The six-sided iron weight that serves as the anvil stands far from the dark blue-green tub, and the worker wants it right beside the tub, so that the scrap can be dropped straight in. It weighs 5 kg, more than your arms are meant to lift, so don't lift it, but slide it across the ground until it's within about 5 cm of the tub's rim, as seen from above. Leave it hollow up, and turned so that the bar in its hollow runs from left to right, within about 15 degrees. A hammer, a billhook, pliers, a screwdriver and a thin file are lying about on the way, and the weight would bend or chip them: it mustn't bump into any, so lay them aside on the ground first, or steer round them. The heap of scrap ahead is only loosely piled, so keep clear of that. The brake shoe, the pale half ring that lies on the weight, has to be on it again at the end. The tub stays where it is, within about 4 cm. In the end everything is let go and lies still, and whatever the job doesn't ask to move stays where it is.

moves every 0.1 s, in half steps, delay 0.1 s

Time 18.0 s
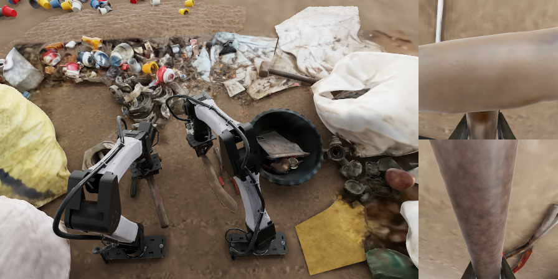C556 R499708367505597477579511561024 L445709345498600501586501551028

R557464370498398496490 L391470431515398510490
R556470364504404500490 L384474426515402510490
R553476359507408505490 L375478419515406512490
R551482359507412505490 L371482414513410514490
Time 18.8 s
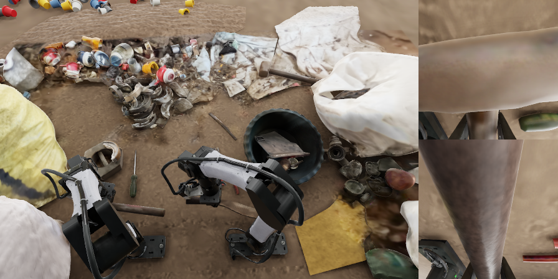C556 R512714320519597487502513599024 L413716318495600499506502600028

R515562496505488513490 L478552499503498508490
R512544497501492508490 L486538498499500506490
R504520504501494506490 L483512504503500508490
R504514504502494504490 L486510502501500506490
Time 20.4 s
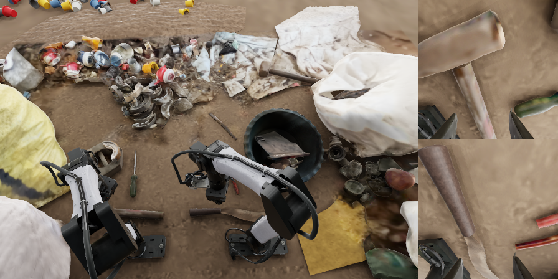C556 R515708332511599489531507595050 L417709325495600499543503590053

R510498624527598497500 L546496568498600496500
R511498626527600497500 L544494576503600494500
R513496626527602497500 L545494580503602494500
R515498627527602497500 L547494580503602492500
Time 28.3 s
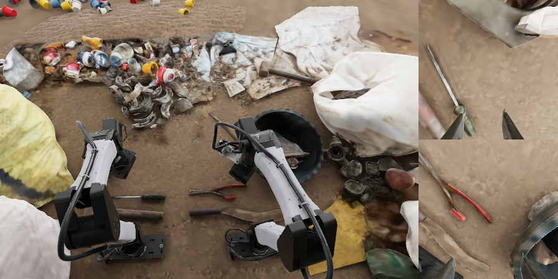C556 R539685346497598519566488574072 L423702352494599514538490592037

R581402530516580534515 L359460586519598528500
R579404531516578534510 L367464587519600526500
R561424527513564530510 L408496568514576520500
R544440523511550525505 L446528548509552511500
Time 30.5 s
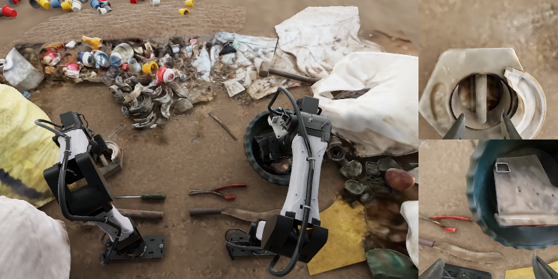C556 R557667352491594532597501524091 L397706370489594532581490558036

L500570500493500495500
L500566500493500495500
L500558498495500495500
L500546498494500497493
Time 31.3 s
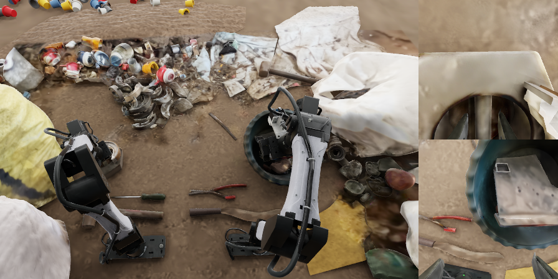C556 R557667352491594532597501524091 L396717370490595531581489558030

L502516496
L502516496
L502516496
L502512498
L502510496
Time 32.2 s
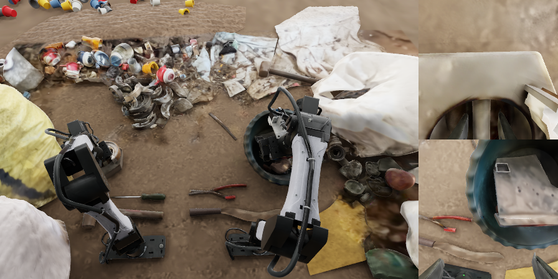C556 R557667352491594532597501524091 L397718371492595531581488558030

L500506496
L500506496
L500504496
L501504494
L500504496
L498502496
L498502496
L498502496
L498502498
L498502498
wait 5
L512500501500504496471
L526498505503508492471
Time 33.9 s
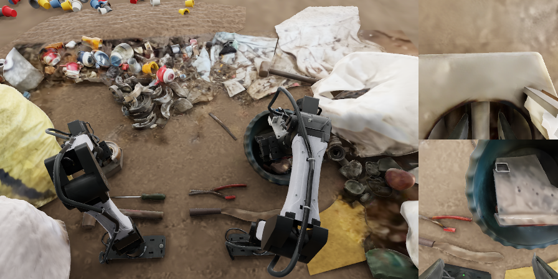C556 R558667352491594532597501524091 L397720370492595529581489558017

L541468529517516490484
L553442546528524487484
L560424555534530488484
L571408565540536485490
L579402568542540485490
L586394572546546483490
L592394571546552481490
L600392572549556478490
L608390573549560476490
L614388574551560474490
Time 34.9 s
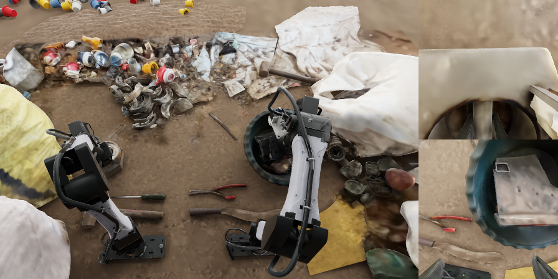C556 R558667352491594532597501524091 L398720370494595529583489554018

L622386573552560472490
L633384572552560470490
L632384576554558470490
L632382578556556470490
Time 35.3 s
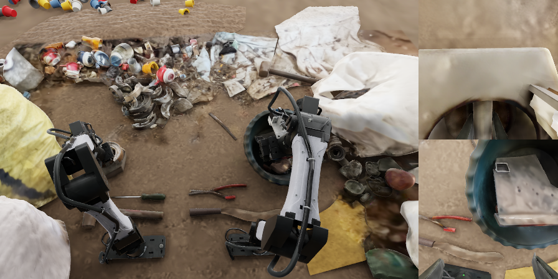C556 R558667352491594532597501524091 L400720370497596529588488547018

L632382576556554470490
L636382574554554468490
L639382573554554468490
L641382573554554466490
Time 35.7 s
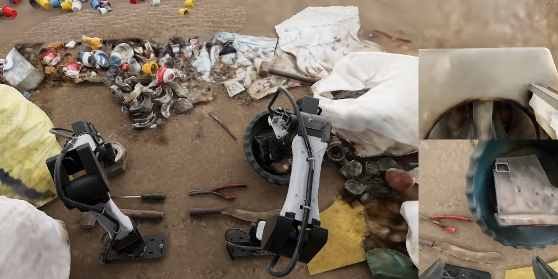C556 R558667352491594532597501524091 L402720370498596529590489542018

L641382573554554466490
L643382571555552464490
L645382571555552464490
L645382569555552462490
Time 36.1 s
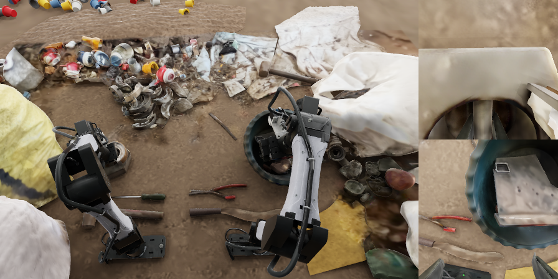C556 R558667352491594532597501524091 L405720370499596529592490537018

L645382569555552462490
L645382567555552460490
L647382568555552460490
L647380568555552460490
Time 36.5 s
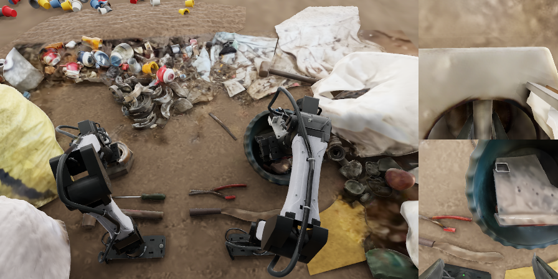C556 R558667352491594532597501524091 L408720370500596529594490532018

L649380568553552458490
L649380566553552458490
L649380566553552458490
L649380566553552456490
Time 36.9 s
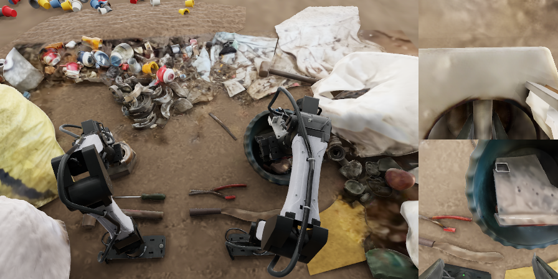C556 R558667352491594532597501524091 L410720371502596529596490527018

L649380566553552456490
L652378564554552454490
L652378564554552454490
L654378562554550454490
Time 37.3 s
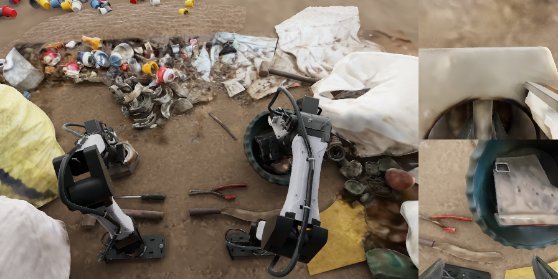C556 R558667352491594532597501524091 L413719371503596528597491522018

L656378562554550454490
L656378562554552452490
L656378562554552452490
L654376562554550452490
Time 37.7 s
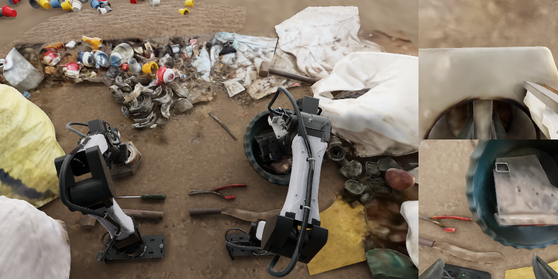C556 R558667352491594532597501524091 L416719371504596528598491516018

L654376560554550450490
L656376561554550450490
L656376559554552450490
L658376557552552448490
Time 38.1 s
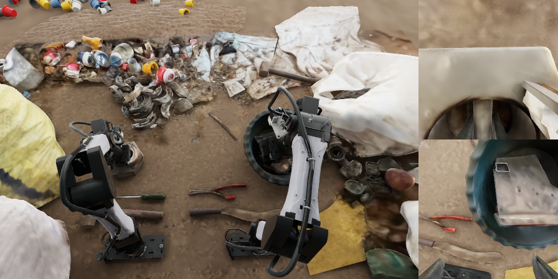C556 R558667352491594532597501524091 L418719371505596528599491512018

L660376557552552448490
L660376559552552448490
L660374557552552448490
L660374557553552446490
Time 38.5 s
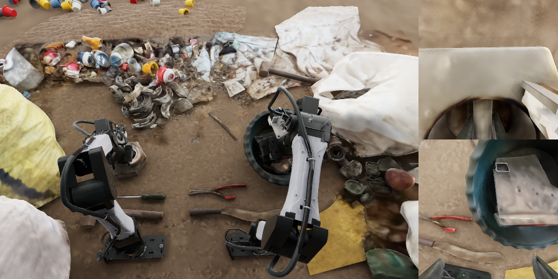C556 R558667352491594532597501524091 L421719371507596527599491506018

L658374557553550446490
L658374557553550446490
L660374557551550446490
L661372555551552444490
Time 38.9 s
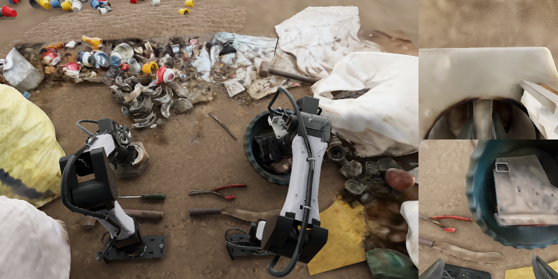C556 R558667352491594532597501524091 L424719371508596527600491502018

L662372557551552444490
L662372557551552444490
L500500500500500500490
L500500500500500500490
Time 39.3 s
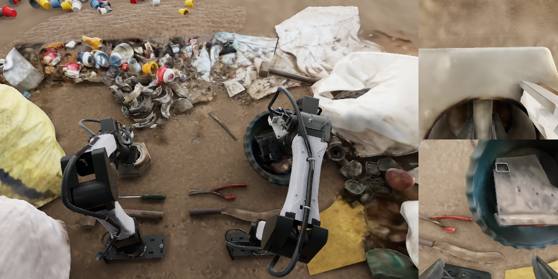C556 R558667352491594532597501524091 L426719371509596526600491499018

L509496505
L511494507504504496490
L523490511505506493490
L534486516508510487490
L545472527514516484490
L556460539520520480490
L565448548525524477490
L576436555529528473490
L586426560534534470490
L593416567538542468490
L603406570542548465490
L610396575547554463490
L618392578549558459490
L628388579551564458490
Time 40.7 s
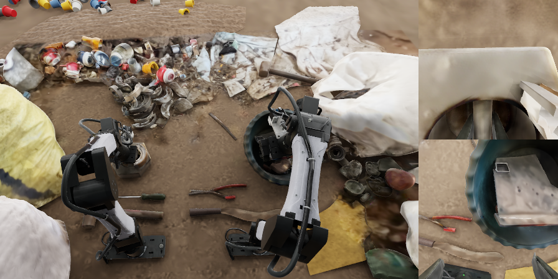C556 R558667352491594532597501524091 L426719371510596525600491498018

L634384580554568454490
L640380581556568452490
L651374582556568448490
L663370584559568444490
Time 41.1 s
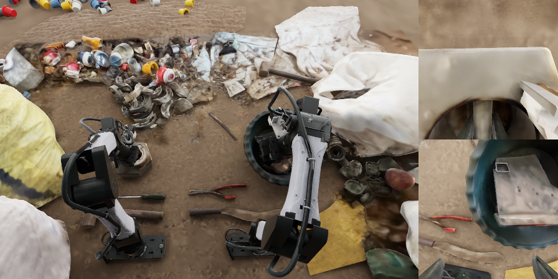C556 R558667352491594532597501524091 L428719371513596524599489488018

L663370586559566444490
L665368584557562444490
L666368582555558442490
L666368582555556442490
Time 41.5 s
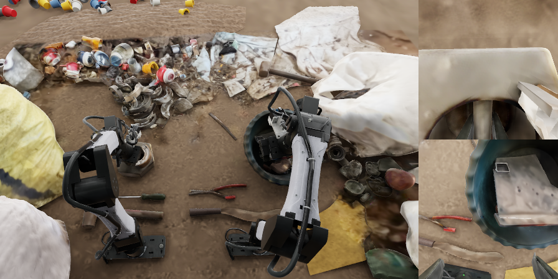C556 R558667352491594532597501524091 L431719372515596523597490478018

L668366580553554440490
L670366578554554438490
L672366577552554438490
L674366577552554436490
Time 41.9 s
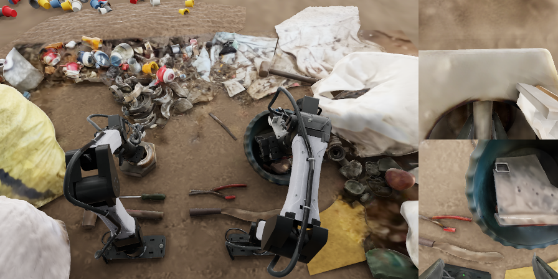C556 R558667352491594532597501524091 L433719373516596522596491472018

L675366575552552436490
L677366573550552433490
L679364571550552433490
L679364569550552433490
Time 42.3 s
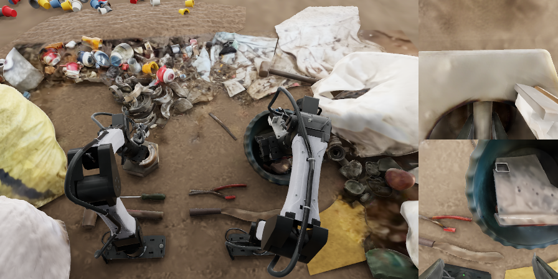C556 R558667352491594532597501524091 L436719373517596521594491467018

L681364567548554431490
L682364566548554431490
L684362566549554429490
L684362564547552429490
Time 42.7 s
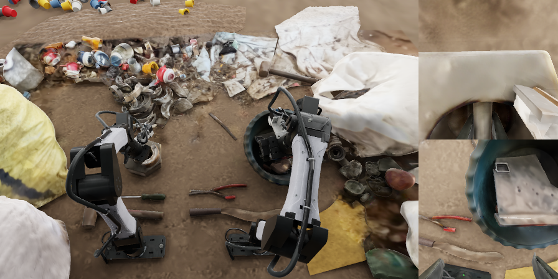C556 R558667352491594532597501524091 L439719374518596521592491462018

L686362562547552429490
L688362560547552427490
L689362558545552427490
L689362556545552427490
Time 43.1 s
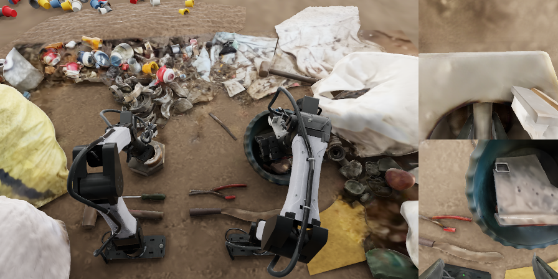C556 R558667352491594532597501524091 L443719375519596520590492457018

L689360556543552426490
L689360554543554424490
L691360553543554424490
L691360551543554424490
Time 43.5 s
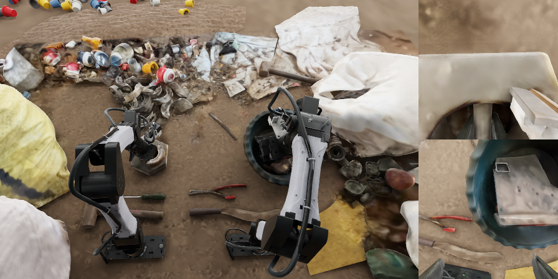C556 R558667352491594532597501524091 L446719375520596519587491452018

L694360549541554424490
L694358547541554422490
L694358545541552422490
L694358545539552422490
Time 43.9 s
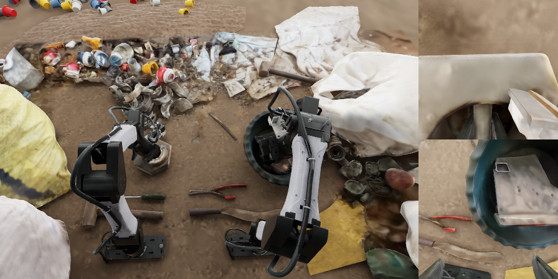C556 R558667352491594532597501524091 L449719376521596518584491447018

L694358543539552422490
L697356541539552422490
L697356539537554422490
L697356537538554420490
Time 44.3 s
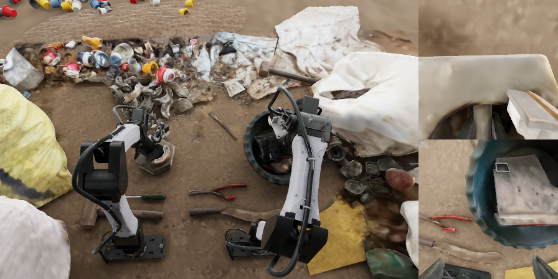C556 R558667352491594532597501524091 L452719376522596517581491443018

L697356537538552420490
L697356535536552420490
L697356533536552420490
L697354533536552420490
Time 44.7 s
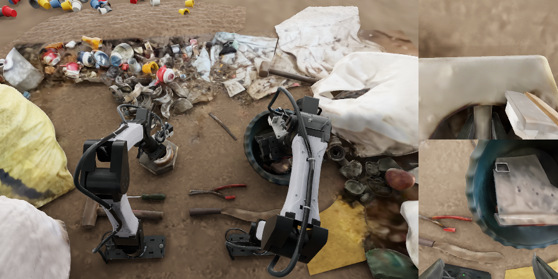C556 R558667352491594532597501524091 L456719377523596515578491439018

L700354529536552420490
L700354529534552419490
L698354527534552419490
L698354525534552419490
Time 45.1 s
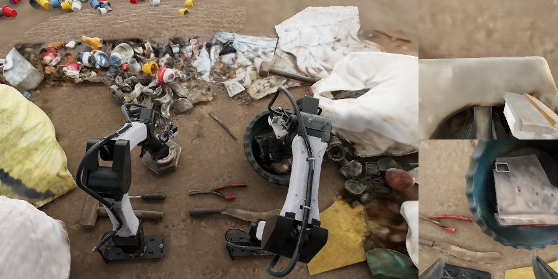C556 R558667352491594532597501524091 L459719377524596514575491434018

L698354525532552419490
L699352523532552419490
L701352521532552419490
L701352519532552419490
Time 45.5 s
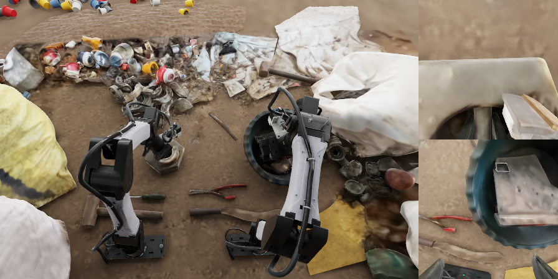C556 R558667352491594532597501524091 L462719377525596513571491430018

L701352517530552419490
L701350517530552417490
L702350515530552417490
L702350515528552417490
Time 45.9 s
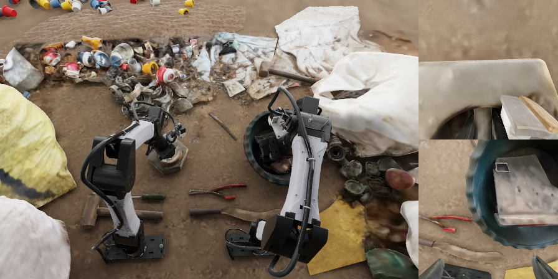C556 R558667352491594532597501524091 L466719377526596512567491427018

L702348514528552417490
L702348514528552417490
L702348512528552417490
L700348509528552417490
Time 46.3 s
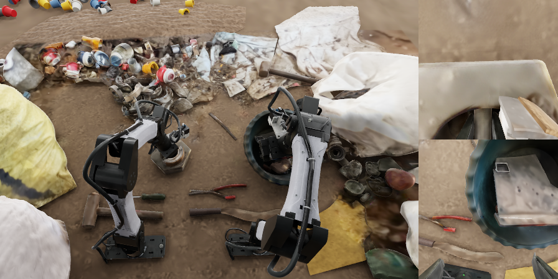C556 R558667352491594532597501524091 L469719377526596510563491423018

L638396512519532440490
L577446513510512463490
L539472507505500476490
L504498502499490492490
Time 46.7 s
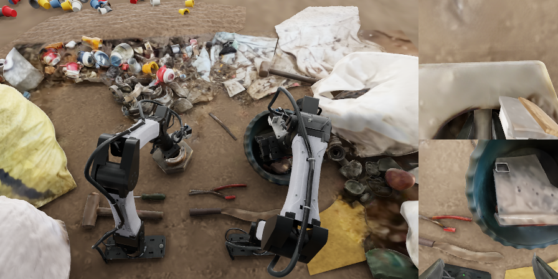C556 R558667352491594532597501524091 L470719377526596509562491422018

L508496501501490492490
L510496501501492490490
L512496501501492490490
L514496500501494490490
L512496499501492490490
L512496499501492490490
L512496499501494490490
L512496499501492490490
L514496500501492490490
L512496499501492490490
L512496499501492490490
L514496500501494490490
L514496500501494490490
L526490501501502488490
L540484501504510484490
L568462506509516473490
L593442511513522461490
L611428513516528453490
L627412513518532446490
L638406512519538442490
L646400511521542440490
L654396510522546436490
L660392507522550432490
L668388506522554428490
L677384503523558426490
L691378500523562420490
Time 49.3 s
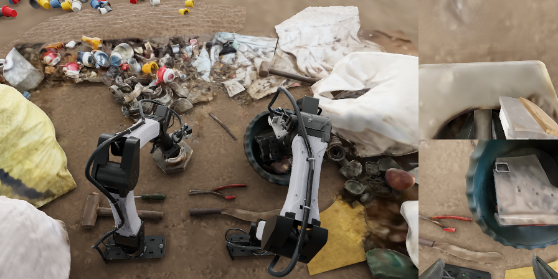C556 R558667352491594532597501524091 L471719377527596508561490421018

L706372498524564416490
L710370498526564416490
L712368499528562415490
L710368498526558414490
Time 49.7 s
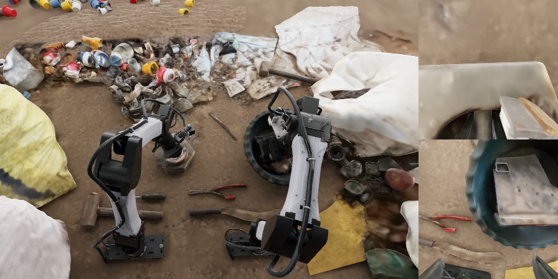C556 R558667352491594532597501524091 L474719377527596507553490416018

L708368494522554414490
L708366494520554414490
L708366492520552414490
L709364490520552414490
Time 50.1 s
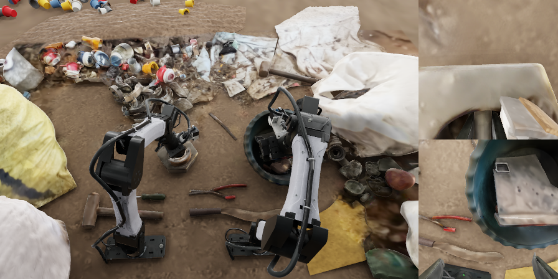C556 R558667352491594532597501524091 L477719378528596506549491413018

L711364488518552414490
L729356486519558406490
L721360484518556412490
L722360482518556412490
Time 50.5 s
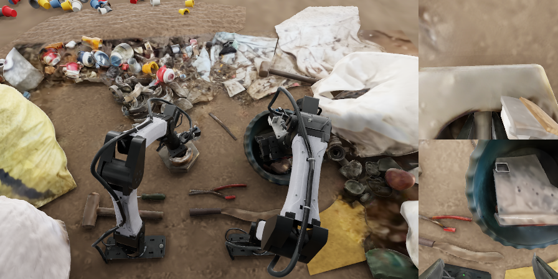C556 R558667352491594532597501524091 L479718378529596506546492412018

L720360479516556411490
L714360477514554411490
L708358476512552411490
L708358474510552411490
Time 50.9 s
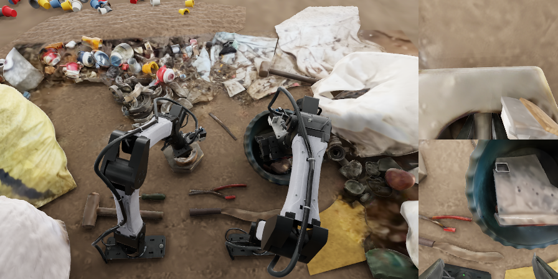C556 R558667352491594532597501524091 L484718378530595506540493409018

L709358472510552411490
L711358470510552411490
L713356469510552411490
L713356467508554410490
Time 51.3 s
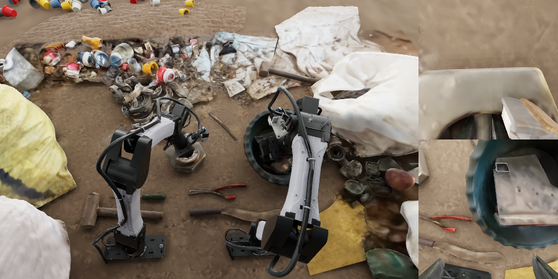C556 R558667352491594532597501524091 L486718378531595505538493408018

L714356465508554410490
L712354462508552410490
L710354460508552410490
L710354460506552410490
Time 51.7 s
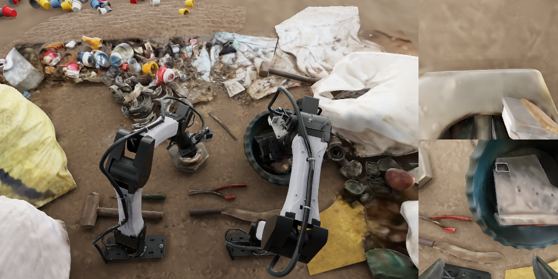C556 R558667352491594532597501524091 L490718378532595504534493406018

L710354458506554410490
L711352456506554410490
L712352456506554410490
L500500500500500500490
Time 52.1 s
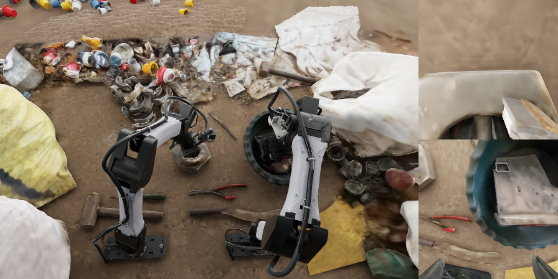C556 R558667352491594532597501524091 L492718378532595503531493405018

L500500500500500500490
L510496499
L514494500
L529492497501506490490
L543490493500510484490
L559474493501514478490
L575460493503518470490
L589446492506520464490
L604432492507524457490
L614424491508528453490
L622414490508532449490
L632404487510536445490
L641394486511538439490
L649388483512542435490
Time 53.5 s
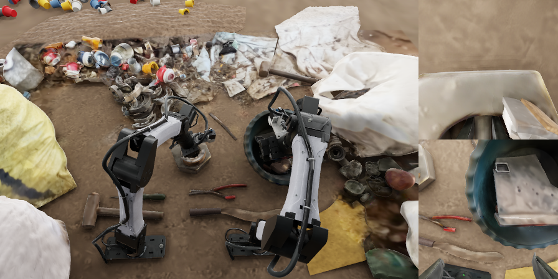C556 R558667352491594532597501524091 L492718378532595503531492405018

L657384480512544433490
L664380477512548429490
L670376474513550427490
L677372470513554423490
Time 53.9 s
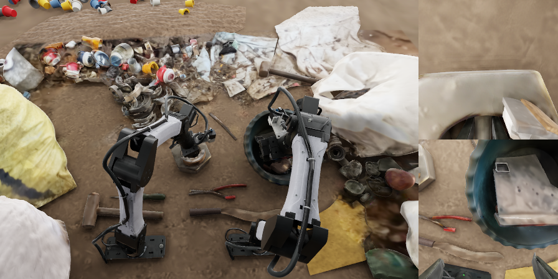C556 R558667352491594532597501524091 L492718378532595502531492405018

L683368467511556421490
L694362462512558417490
L704356457512560413490
L706356458510558413490
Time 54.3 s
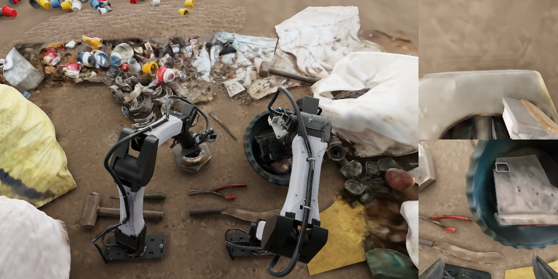C556 R558667352491594532597501524091 L493718378532595501528492404018

L706356458508554412490
L704354457508552410490
L702354457506550410490
L703354455504550412490
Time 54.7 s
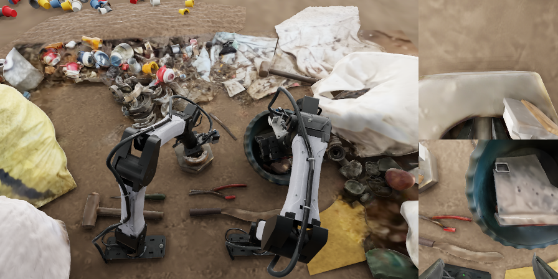C556 R558667352491594532597501524091 L496718377532595500523492403018

L705352453504550412490
L707352454504550410490
L705352451504550410490
L705352451504550410490
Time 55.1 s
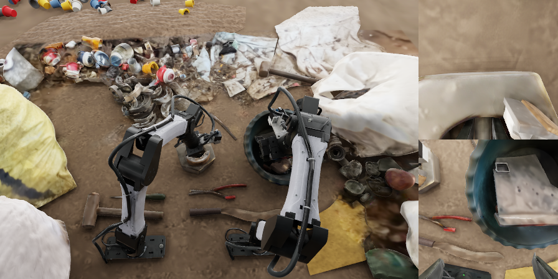C556 R558667352491594532597501524091 L498718377533594500521492403018

L705350451502550410490
L705350449502550410490
L705350449502550410490
L705348447502550410490
